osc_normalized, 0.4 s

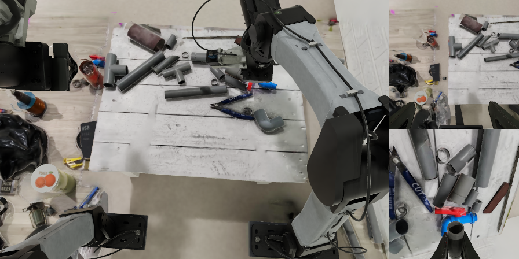R 407 -115 94, 23 0 -97, 97 0 23, 16. L 275 268 306, 47 -2 -88, 0 -100 2, 92. Camera 55 0 721, 28 3 -96, 5 -100 -1

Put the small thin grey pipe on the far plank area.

[0.229, -0.168, 0.000, 0.006, -0.060, -0.021, 0.80, 0.000, 0.000, 0.000, 0.000, 0.000, 0.000, -1.00]
